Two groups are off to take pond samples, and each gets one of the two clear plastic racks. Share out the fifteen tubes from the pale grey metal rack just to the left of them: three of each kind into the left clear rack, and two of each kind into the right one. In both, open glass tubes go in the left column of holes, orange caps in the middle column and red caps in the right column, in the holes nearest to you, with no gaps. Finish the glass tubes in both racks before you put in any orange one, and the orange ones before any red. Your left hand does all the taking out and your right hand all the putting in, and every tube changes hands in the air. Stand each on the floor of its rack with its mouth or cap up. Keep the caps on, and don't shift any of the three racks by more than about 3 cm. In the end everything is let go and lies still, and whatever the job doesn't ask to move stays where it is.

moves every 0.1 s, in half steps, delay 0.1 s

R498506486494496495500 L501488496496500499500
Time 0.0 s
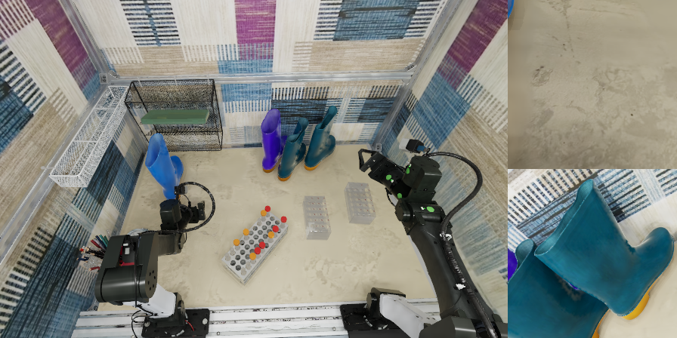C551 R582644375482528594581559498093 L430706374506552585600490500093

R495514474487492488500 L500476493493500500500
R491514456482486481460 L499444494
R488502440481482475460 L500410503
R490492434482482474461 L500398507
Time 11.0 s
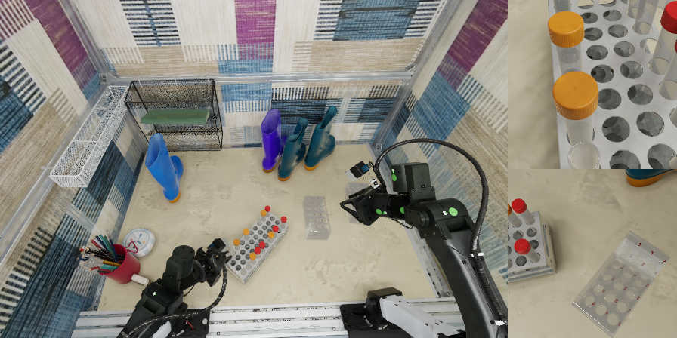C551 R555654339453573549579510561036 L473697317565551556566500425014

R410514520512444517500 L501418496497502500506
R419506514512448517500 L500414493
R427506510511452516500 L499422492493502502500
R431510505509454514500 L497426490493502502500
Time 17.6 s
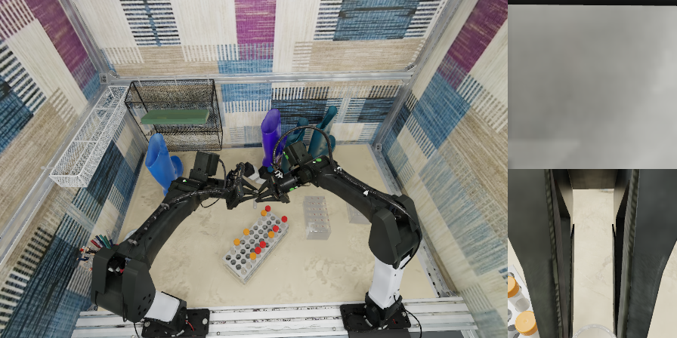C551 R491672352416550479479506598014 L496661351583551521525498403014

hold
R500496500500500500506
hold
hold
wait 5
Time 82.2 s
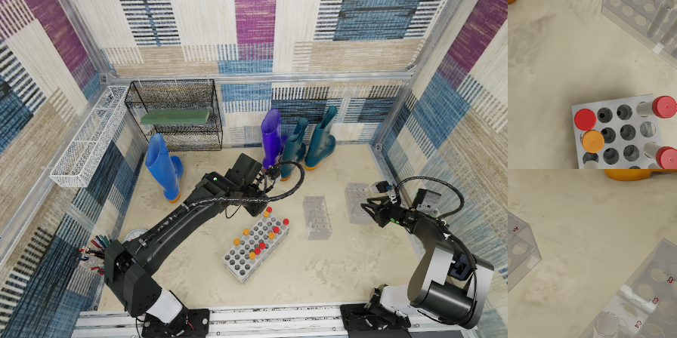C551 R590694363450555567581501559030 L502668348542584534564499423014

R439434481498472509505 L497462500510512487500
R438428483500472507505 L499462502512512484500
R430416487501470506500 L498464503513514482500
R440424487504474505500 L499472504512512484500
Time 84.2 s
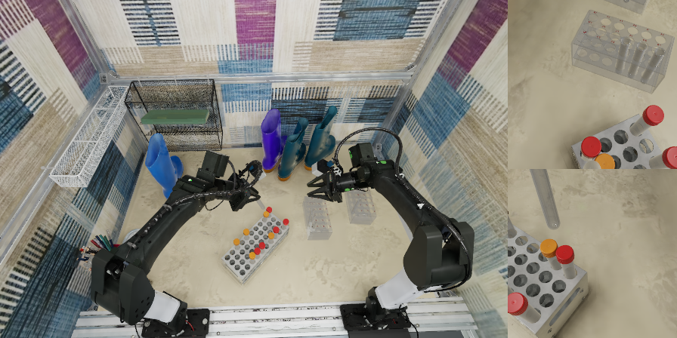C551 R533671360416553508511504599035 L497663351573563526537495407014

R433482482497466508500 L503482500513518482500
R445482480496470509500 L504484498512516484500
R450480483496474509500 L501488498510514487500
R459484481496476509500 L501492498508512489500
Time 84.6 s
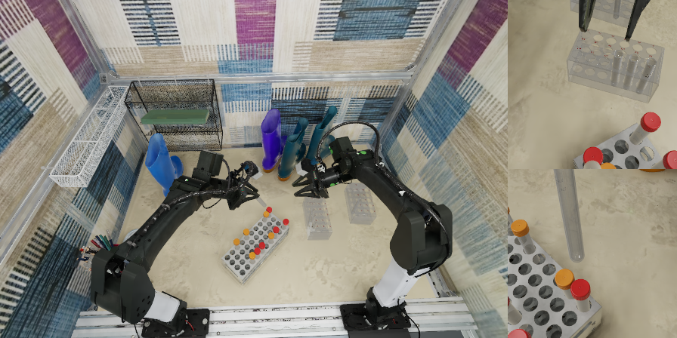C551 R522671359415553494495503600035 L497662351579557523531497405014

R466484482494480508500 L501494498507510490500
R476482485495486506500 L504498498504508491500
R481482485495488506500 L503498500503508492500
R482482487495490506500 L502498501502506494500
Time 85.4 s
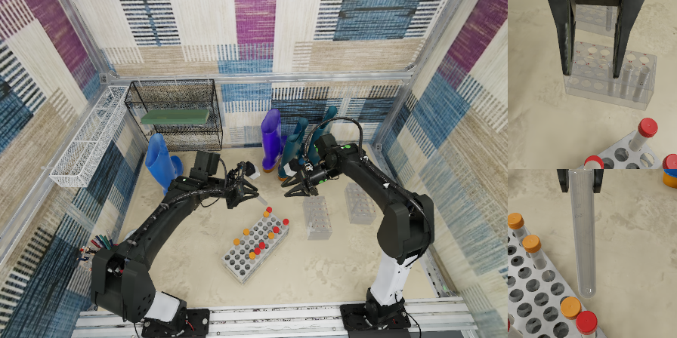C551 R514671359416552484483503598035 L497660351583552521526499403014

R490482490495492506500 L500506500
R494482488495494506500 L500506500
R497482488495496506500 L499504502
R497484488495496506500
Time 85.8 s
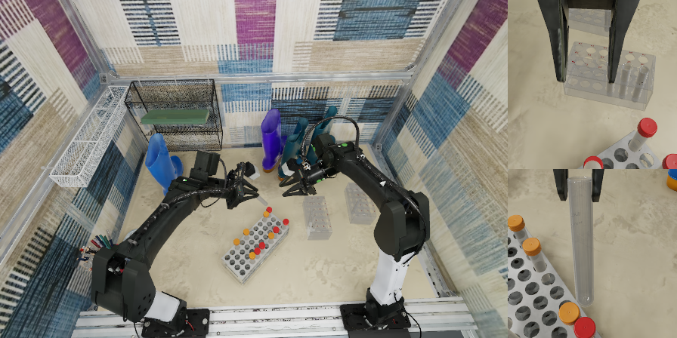C551 R512671359417552482480503598035 L497661351583552521525498403014

R497484488495496506500
R497484490495496506500
R498488493496498505500
R498494496
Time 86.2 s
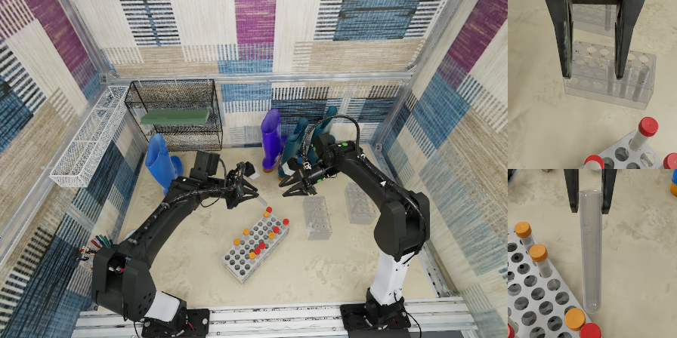C551 R512669358416550480479504598035 L496661352583552521525498403014

hold
hold
R502504501
R502504501
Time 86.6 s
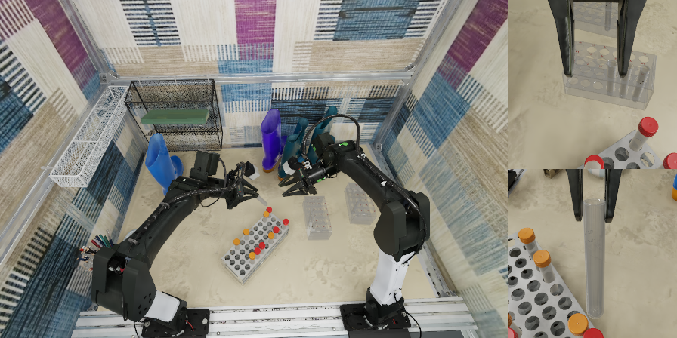C551 R512668357415549479479504598035 L496661352583552521525498403014

R502504501
R502504501
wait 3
R500518503502500501474 L501500498501500498509
R498534506504500501474
R495560506503502500486
R490572507
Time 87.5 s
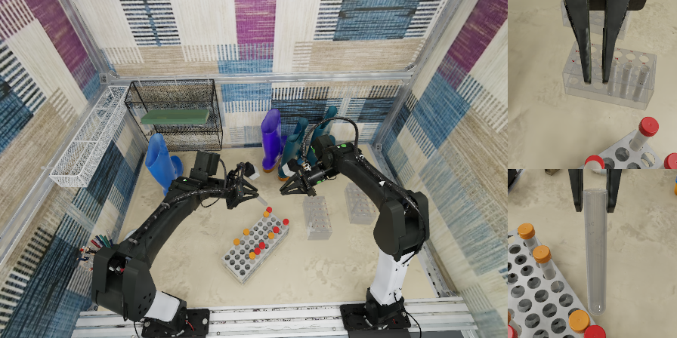C551 R512671357416549479479506598009 L496661352583552521525498403014

R465556503
R442532501504502501500
R423508499506502502500
R420502497506504499500 L498496499
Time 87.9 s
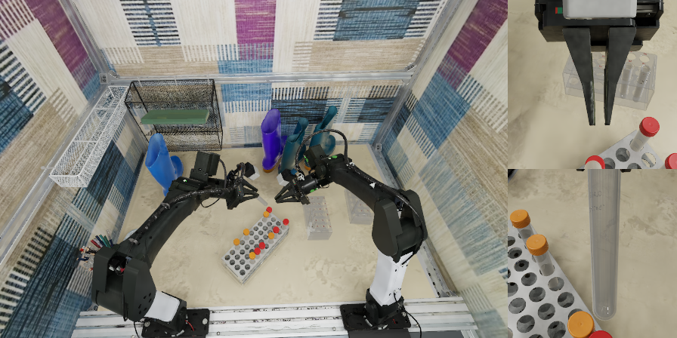C551 R506680355416548477477506597009 L496661352583552521525499403014

R432500501504508498500 L500496500
R444500505505510496500 L500496500
R460498507505508496500 L501494498
R466494505507506498500 L501496498
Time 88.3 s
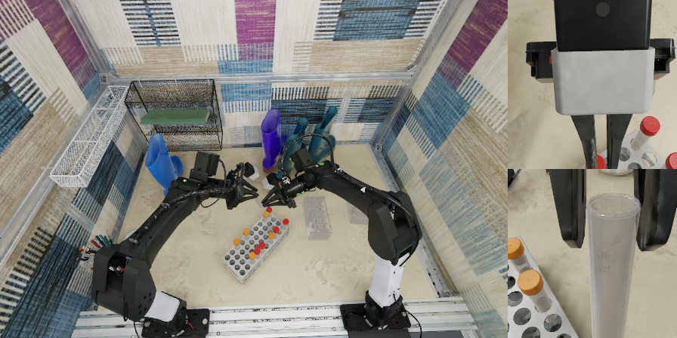C551 R496681352416548476476508597009 L496662352583552521525498403015

R478494506506506499500 L501494498
R486494509506506499500 L501496498
R494496508506504499500 L501496498
R500496507506502499500 L501496498
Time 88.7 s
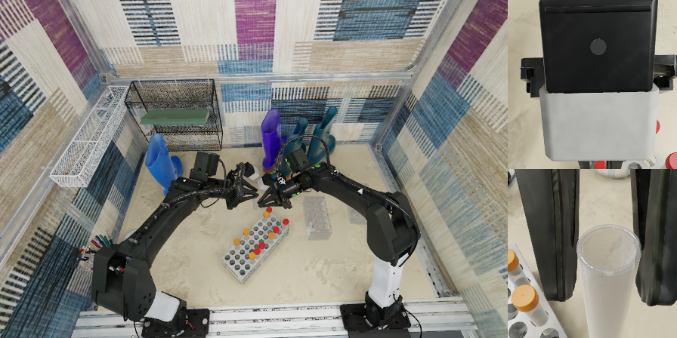C551 R493681352416548476477508597009 L496661352583552521525498403015

R528486506 L500496500
R551476509502502497500
R562470507
R556450512504502501527 L500498500500500500506
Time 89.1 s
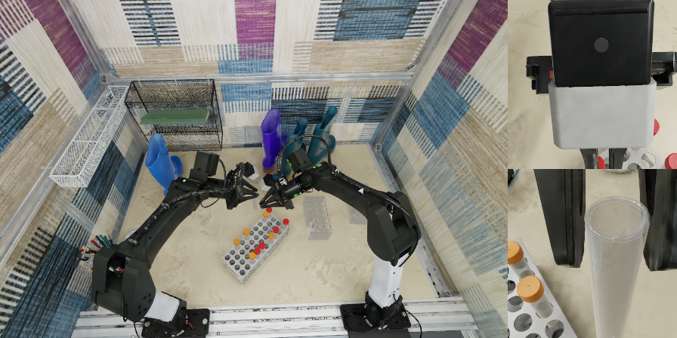C551 R497682352417550476477510597009 L496661352583551521525498403015

R540440507508500503527
R525436504509498504515
R520440503508498506500
R520448503508500506500
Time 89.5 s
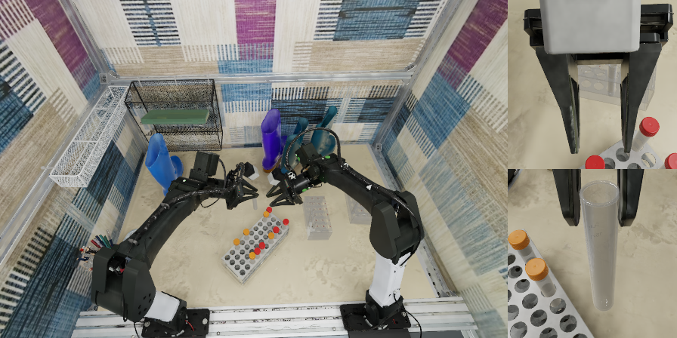C551 R502677354417550476478510597035 L496661352583551521525498403014

R519454505506500505500
R518458503508502503500
R516454505508502503500
R514462505508502503500
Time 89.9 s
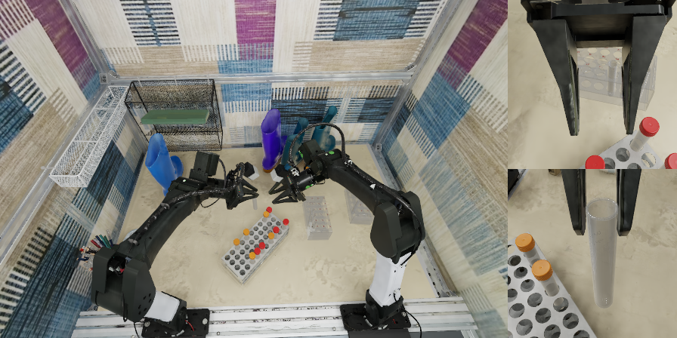C551 R504674354417550476478509597035 L496661352583551521525498403014

R511460506509502504500
R507462508511502506500
R507466508509502504500
R507466508509502504500
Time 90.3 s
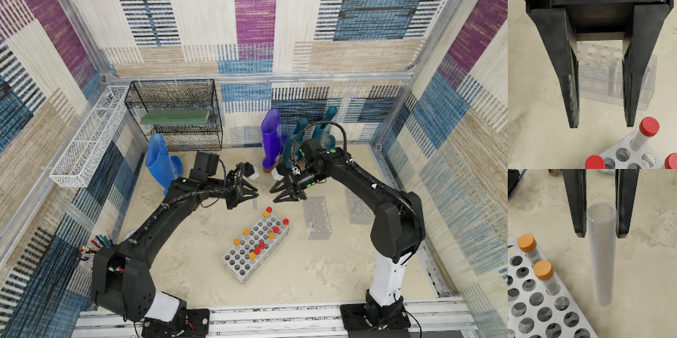C551 R505673354417550476478509597035 L496661352583551521525498403014

R505468506509502504500
R506472505509502504500
R506472505509502504500
R506472505509502504500
R506474505509502504500
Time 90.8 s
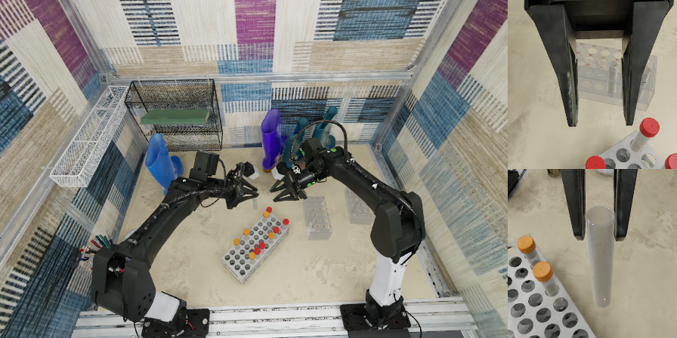C551 R505672355417550477478509597035 L496661352583551521525499403014

R503476502506500505500
R500482503505500504500
R499492502
hold
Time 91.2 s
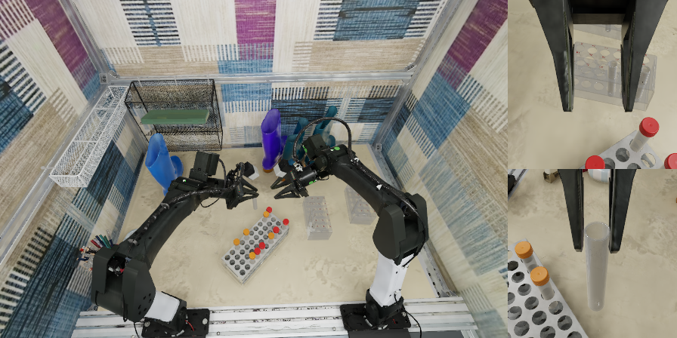C551 R505668355416549479478505597035 L496661352583551521525498403014

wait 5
R483508500
R466514499501502498500
R449520494
R443522489
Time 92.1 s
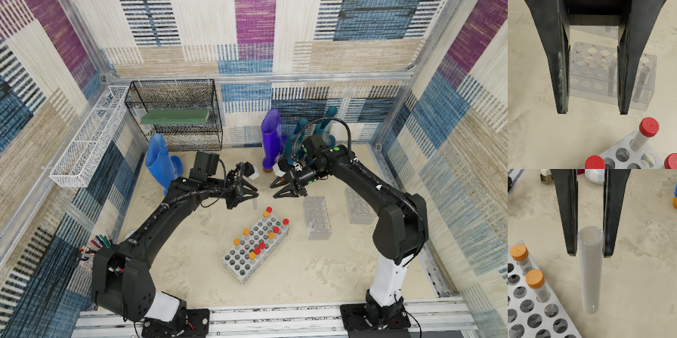C551 R504669356415548479479504598035 L496661352583551521525498403014

R444520490499504494500
R456518499500506493500
R464516501500506493500
R478516503500506493500
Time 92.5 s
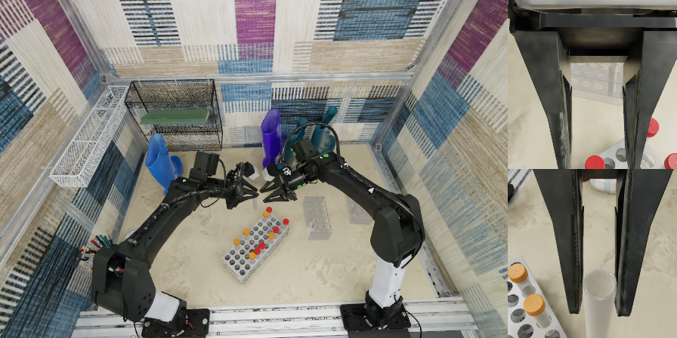C551 R496670353415548478477505597035 L496661352583551521525498403014

R479518501500506493500
R480520500500504493500
R480520497500504493500
R478518496500502493500
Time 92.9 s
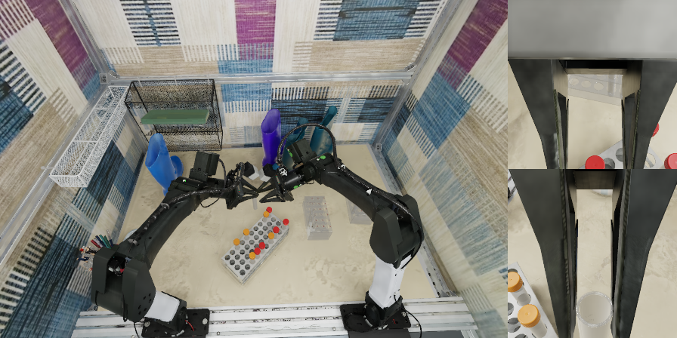C551 R493670353415548478478504597035 L496661352583551521525498403014

R478520496499502492500
R482518497499504492500
R487518500500504493500
R489518504500504493500
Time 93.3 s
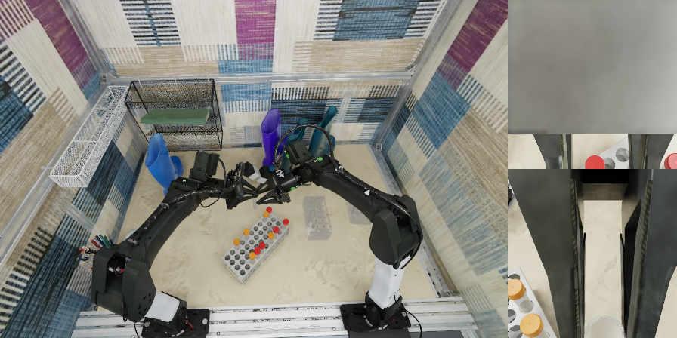C551 R491670351415548478477505597035 L496661352583551521525498403014

R492518504500504493500
R493520502500504493500
R493518502500504493500
R495518504499502494500
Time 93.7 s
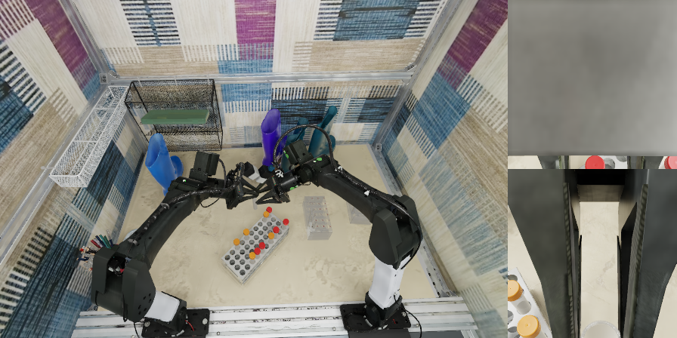C551 R490671352415549478478504597035 L496661352583551521525498403014

R498514503
R498510503500502497492
R499508502498500499492
R499508502498500499478
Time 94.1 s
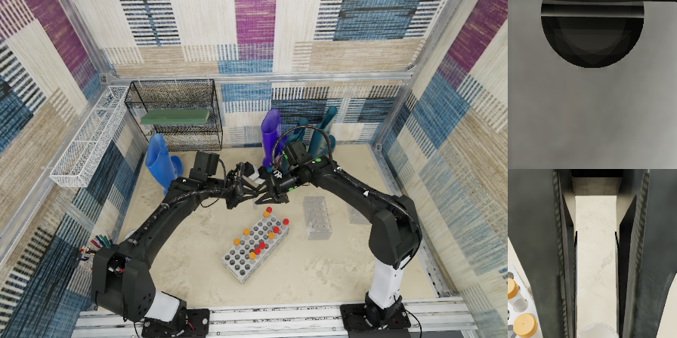C551 R490672352416550480479504598030 L496661352583551521525498403014

R500506500498500499482
R500506500498500499490
R500506500
R500506500
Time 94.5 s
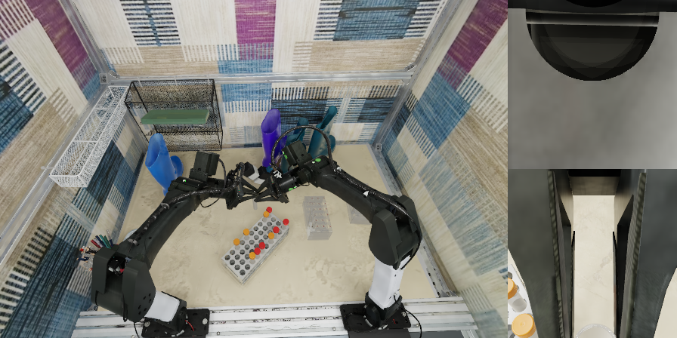C551 R490672352416550480479504598014 L496661351583552521525498403014

R500506500
R500506500497500500506
R500506500
R500506500
R500506500
R500504500
R500504500
hold
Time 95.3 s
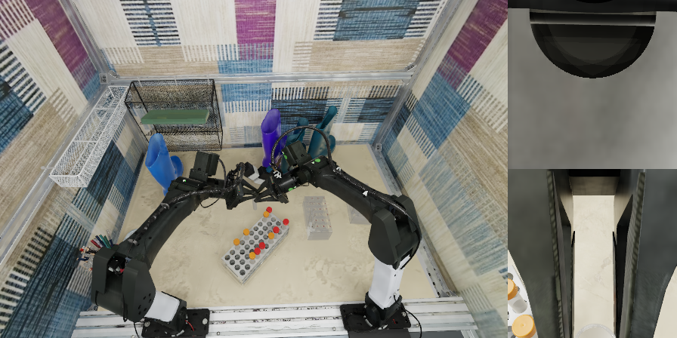C551 R490672352416550479479505598014 L496661351583552521526498403014

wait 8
L502498501501502498515
L502498501501502498515
R504500501 L489494494500502500510
R508484499 L476496489
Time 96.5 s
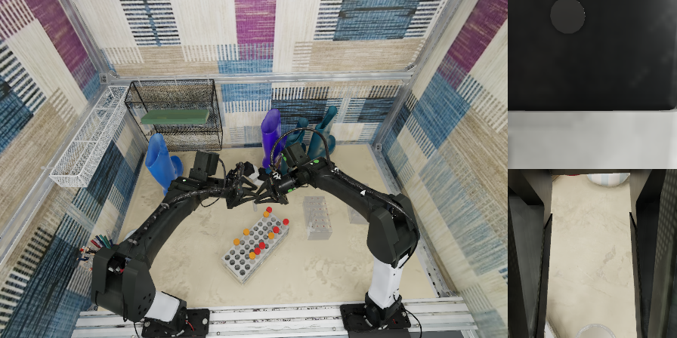C551 R490675352417551479480507598014 L497660352584550521524499403028

R525476504506502505500 L464496488495498504500
R541474509506508505500 L458496486495498504500
R567470508508518506500 L463506479494500505500
R586456510514528508500 L467518475494500505500
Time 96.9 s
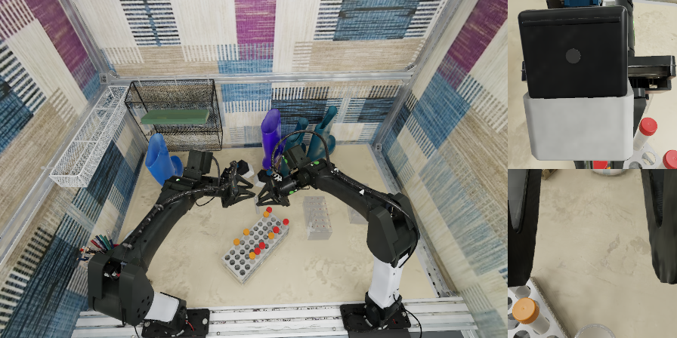C551 R493679352418553479482512598014 L493657351584549522525501403029

R581442509517528510500 L471524473491500506500
R580442513517532510500 L471538468491500506500
R581448516517532510500 L469552464487500508500
R585460514514534508500 L469560461487500508500
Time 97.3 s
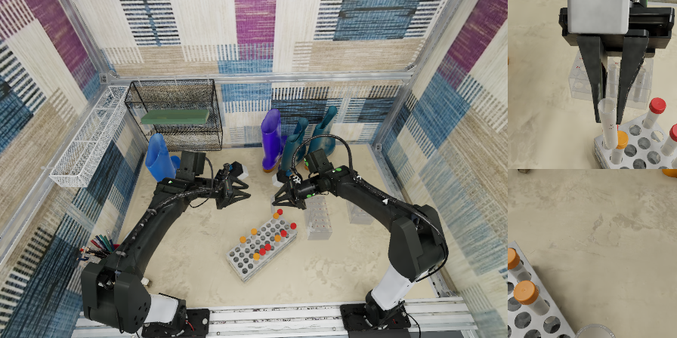C551 R507677352415552492497510599014 L489656348585548523524504403029

R586462512514534505500 L467560460487500508500
R586462512514536505500 L467560457488500506500
R584460511514534505500 L469558459488500506500
R586460512516534505500 L470560457488500506500
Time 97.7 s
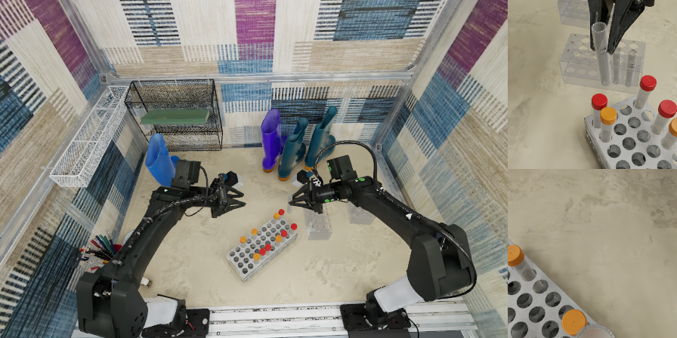C551 R521678353415552508516511598014 L485661344584549522524503403029

R588464514518534506500 L468560456488500506500
R584470511516532505500 L468560456485500506500
R584474511516532505500 L469558454486502505500
R583478513518532503500 L471560453486502505500
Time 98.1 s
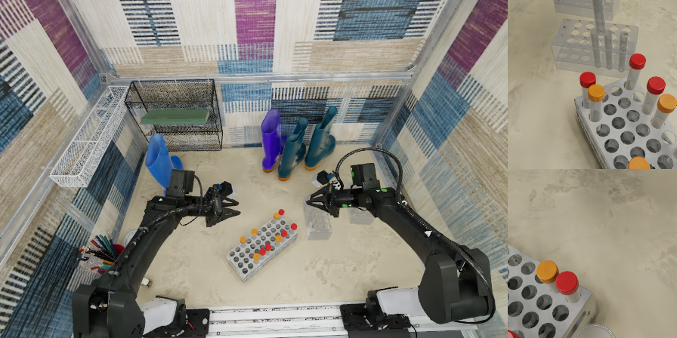C551 R536678354418552525535510593014 L481665339584550523524504403029

R584482511518532503500 L470562450485502506500
R586484510519532502500 L470560450485502506513
R587484511519532502500 L472558451486502505513
R584484511518532499500 L471560448485502504507
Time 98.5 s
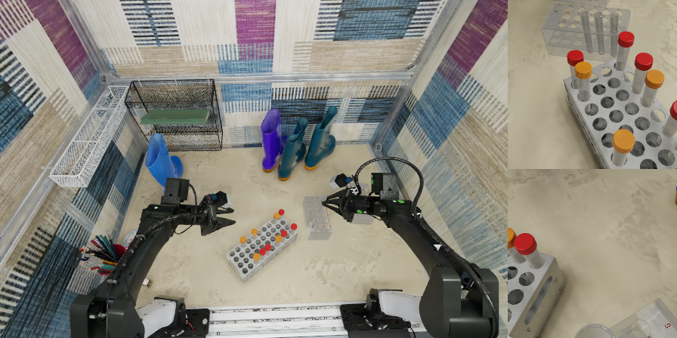C551 R550681355424552540552510585014 L477670335583551522523505403038

R584484511518530499500 L473560449485502504500
R584484511518530499500 L473556449485502504500
R587486511518530499500 L476554449485502504500
R587486511518530499500 L477552450483502502500
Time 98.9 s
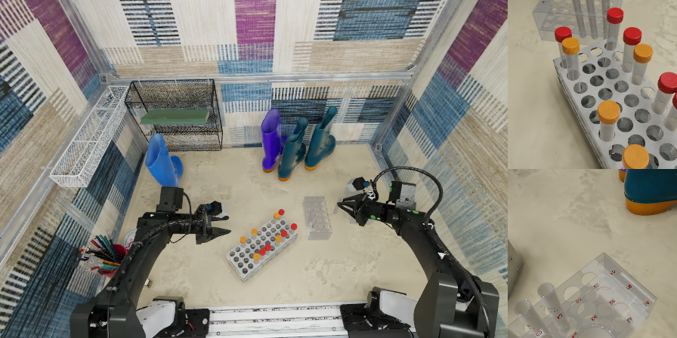C551 R565685357434552554568510573014 L474675330583551522523505403041

R584484511520530497500 L481548453483502502500
R577480511520526497500 L483546457483502502500
R556474510520518497500 L487540460482502501500
R546472509519514495500 L491536463482502501500
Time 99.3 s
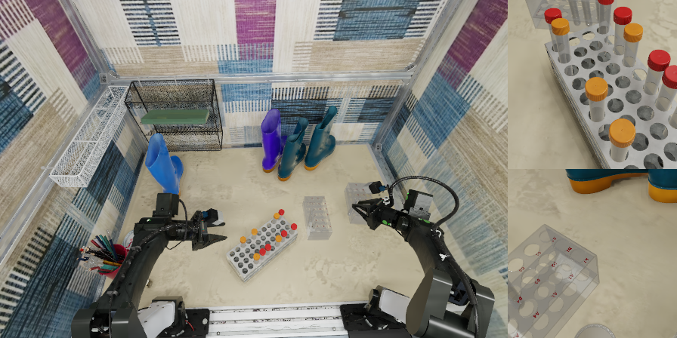C551 R579688357445552565580510560014 L471679327582552522523506403041

R538474509518512496500 L492534464482500501500
R538476509516512495500 L492534464482500501500
R534476508516510495500 L493532467480500500500
R531474509516508495500 L493530470481500498500
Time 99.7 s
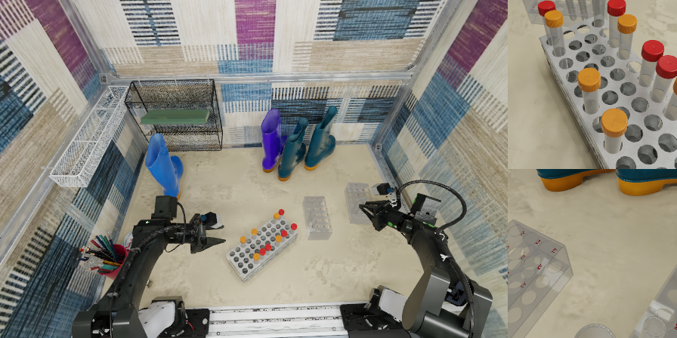C551 R585689358450551570584509553014 L470680325582553522522506403041

R527476508514506495500 L495530471481500498500
R524476508514506495500 L496530469480500500500
R517476508512504497500 L497530470480500500500
R515478506512504497500 L496530469478498499500
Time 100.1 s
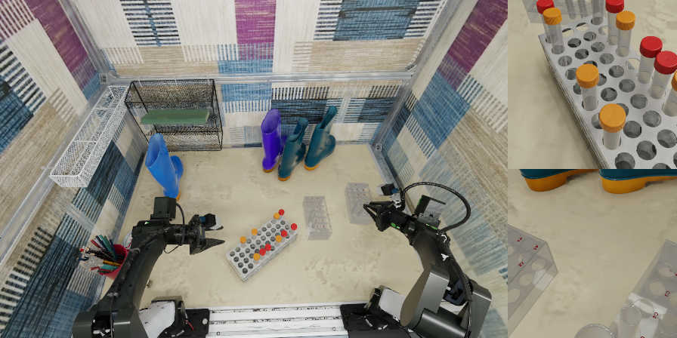C551 R589690358454550573587509549014 L469680325582552522522507403041

R518482506511504496500 L495530471478498499500
R518482506511504496500 L495530471478498499500
R514480505511502496500 L496526472480498500500
R510478507512500494500 L497526470480500500500
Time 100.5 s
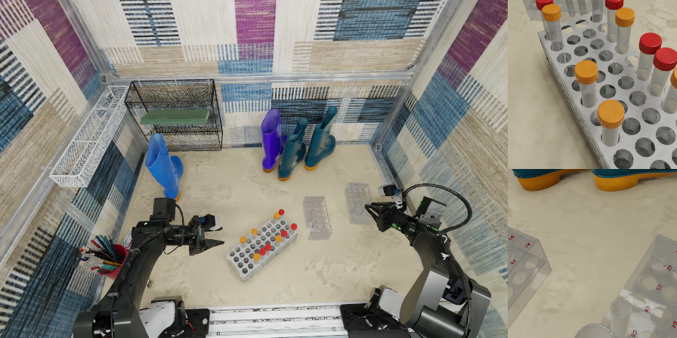C551 R590691358455550574588509547014 L469681325582553522522507403041

R508478506512500494500 L499526472480500500500
R508476506511500496500 L498526473480500500500
R506478505511500496500 L498522476483498500500
R505478504511500496500 L499516484486498499500
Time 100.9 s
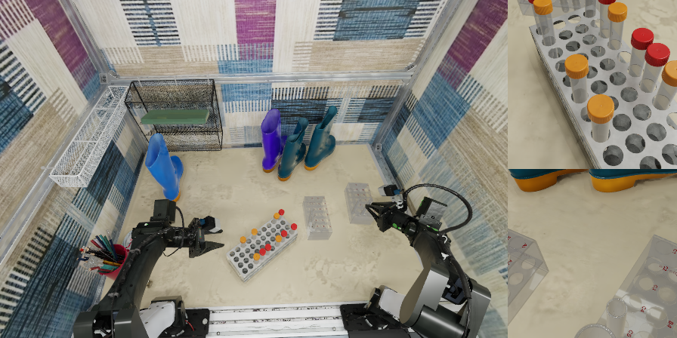C551 R591690358456549575588508547014 L469683323582553520522503403041

R502480504508498496500 L499510492491500498500
R499482502507498498500
R499488502
R499490502
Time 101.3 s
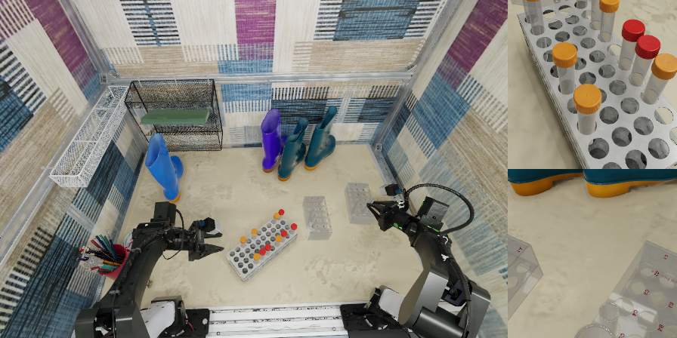C551 R592689359457548576588506546014 L468684321582554518523497403041

R499492502 L502496501
R499494502 L500496503
R499494502
R500496503
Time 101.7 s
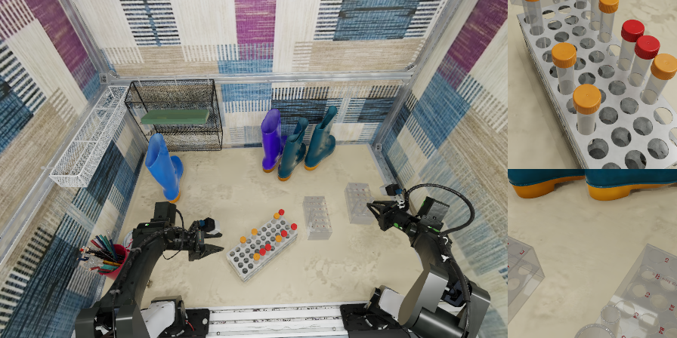C551 R591688359456547576588506547014 L468684321582554517522497403041

R500496503
R500496503
R502496501
hold
hold
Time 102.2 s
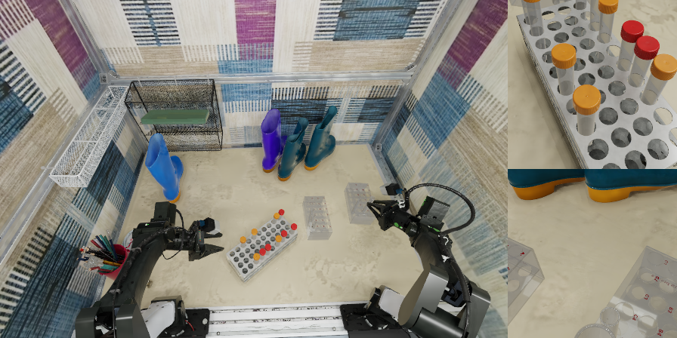C551 R591688359456547577588505547014 L468684321583554517522497403041

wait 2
R498500506 L505498506
R496500512 L511498508502498501500
R491500518 L525500514
R487504523 L538500519502496501500
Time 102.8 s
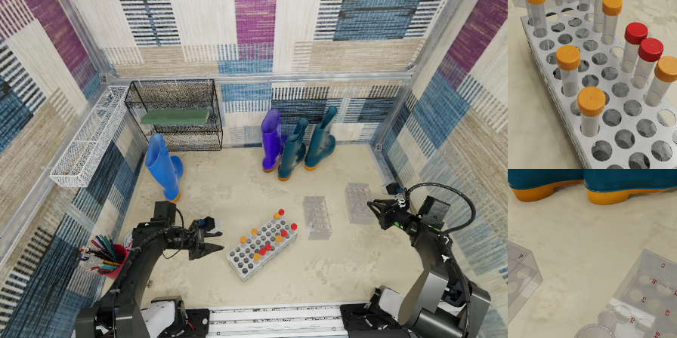C551 R592687359456546577588504548014 L469684322583553518523498403041

R490510520 L551506521
R496512515496504499500 L556514525502492504500
R504516511496506499500 L554522528501490506500
R504518508496506499500 L547524531502488504500
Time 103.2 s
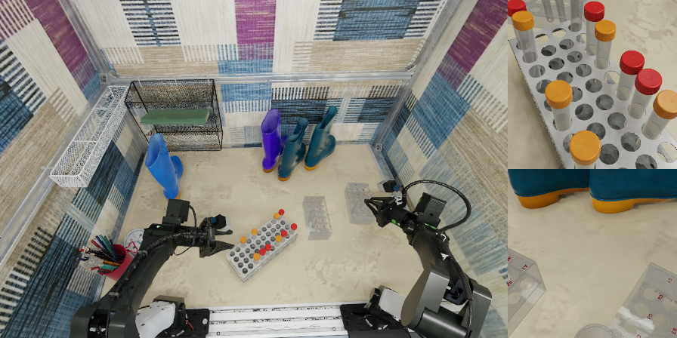C551 R589686362455545577587504549014 L478684323584552515519498402041

R504520505496506499500 L530520530502488504500
R502526504494506501500 L522526527502488504500
R502532501494504501500 L520526523502490504500
R500536500492504501500 L519528515504494505500
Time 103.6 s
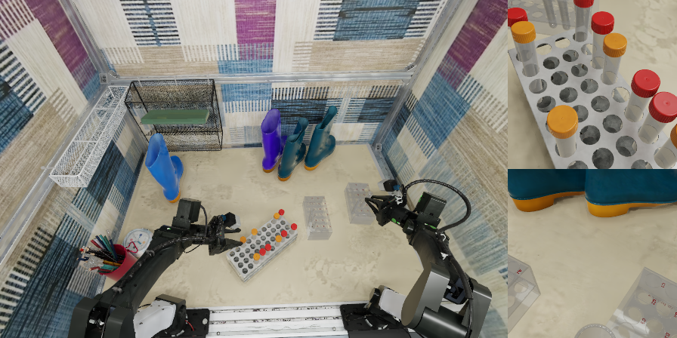C551 R590686363456544578587502549014 L483685325583553516521497402041

R498542499490504503500 L515526514504494505500
R500542497492504501500 L510526513505494504500
R498542496492504501500 L507524510504494505500
R497542498492504501500 L504524508502494504500
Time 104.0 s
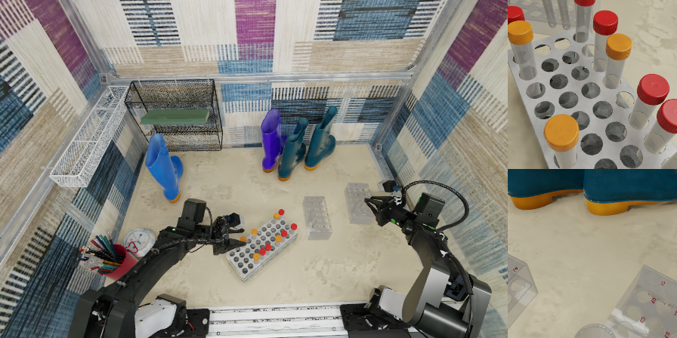C551 R590688363455544578587502549014 L486688326583553516521497402041

R498542499492504501500 L502520507502494504500
R498540499492504501500 L501520506502494504500
R497540498490504503500 L500520503502496504500
R497538498490504503500 L500518503504496505500
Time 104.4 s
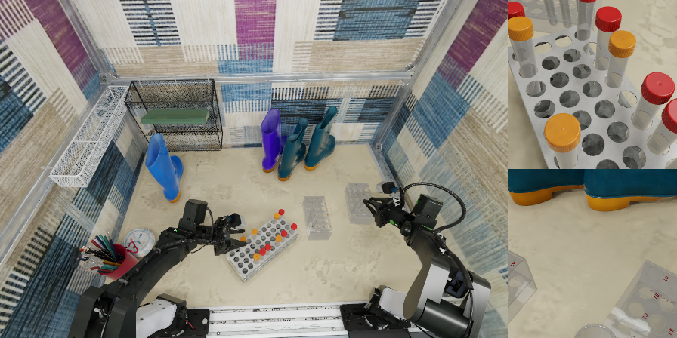C551 R590690363455544578587502549014 L486689326583553517522497402041

R495534496490504503500 L500518503504496505500
R496532495490504503500 L500518503504496505500
R496530495492504501500 L500516503502496504500
R496530495492506501500 L499512504
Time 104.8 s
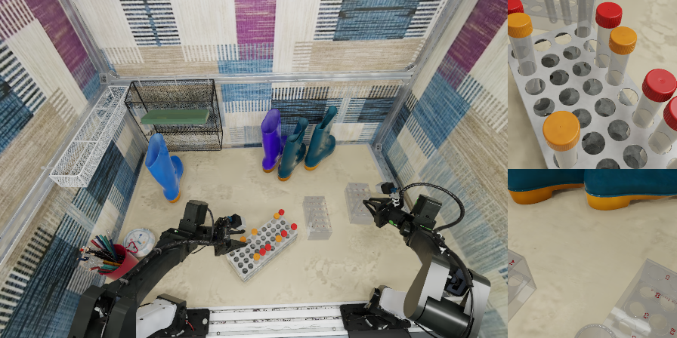C551 R590690363455544578587502549014 L486690326583553517522497402041

R496530495490506503500 L499506504
R498524496492504501500 L499502504
R503514500494504501500
R502506501
